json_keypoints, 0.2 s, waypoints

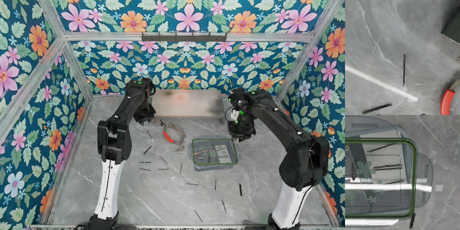R 338 -202 161, -3 -1 -100, 1 -100 1, 25. L 469 202 103, 5 0 -100, 52 -86 3, 31. Camera -117 69 886, 63 0 -78, 0 -100 0
{"right": {"points": [341.5, -201.0, 281.4, 337.6, -179.3, 161.3, 338.1, -224.6, 161.7]}, "left": {"points": [463.2, 202.4, 222.5, 482.1, 180.2, 103.4, 455.9, 223.5, 101.9]}}

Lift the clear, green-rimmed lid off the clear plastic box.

{"right": {"points": [335.6, -219.1, 213.6, 332.6, -196.5, 93.6, 333.0, -241.7, 93.6]}, "left": {"points": [468.2, 192.1, 177.5, 480.0, 170.3, 57.1, 453.1, 216.1, 57.9]}}
